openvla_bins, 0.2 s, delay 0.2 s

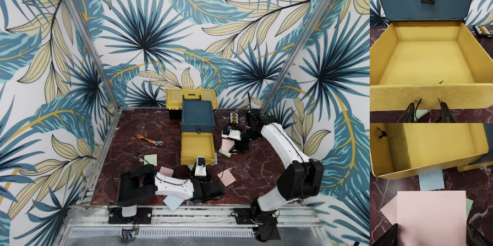R 246 119 817, -47 49 73, 20 -74 64, 74. L 73 220 804, 3 -51 86, 100 4 -1, 30. Camera 877, 2 -64 -77

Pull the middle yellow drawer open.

120 128 123 128 130 130 154 128 128 128 128 128 127 187
